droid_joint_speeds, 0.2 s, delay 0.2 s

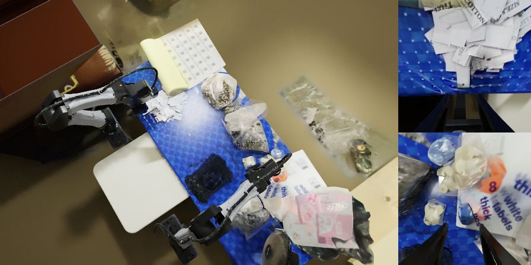R joints 5 117 87 -41 2 8, 460 -279 63, 33 -1 -94, -7 -100 -1, 56. L joints -5 64 36 -53 0 -4, 185 296 63, 15 -1 -99, -1 -100 0, 47. Camera 185 -204 1256, 13 20 -97, 83 -56 0

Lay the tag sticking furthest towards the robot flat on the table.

[0.00, 0.00, 0.00, 0.00, 0.00, 0.00, 0.40, -0.02, 0.21, -0.24, 0.38, -0.02, -0.03, 0.51]
